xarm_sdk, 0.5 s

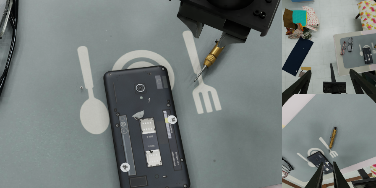R 367 -131 82, 0 1 -100, -42 -91 -1, 24. L 278 311 308, 47 1 -88, 3 -100 1, 92. Camera 6 1 682, 43 -8 -90, -4 -100 7
right.set_servo_cartesian([367.5, -131.3, 82.0, -179.7, 0.1, -24.7])
right.set_gripper_position(223)
left.set_servo_cartesian([278.0, 310.7, 308.4, 179.5, -28.1, 2.0])
left.set_gripper_position(850)

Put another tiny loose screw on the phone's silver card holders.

right.set_servo_cartesian([387.7, -148.3, 67.1, -180.7, 0.7, -37.0])
right.set_gripper_position(225)
left.set_servo_cartesian([277.9, 310.6, 308.7, 179.5, -28.2, 2.0])
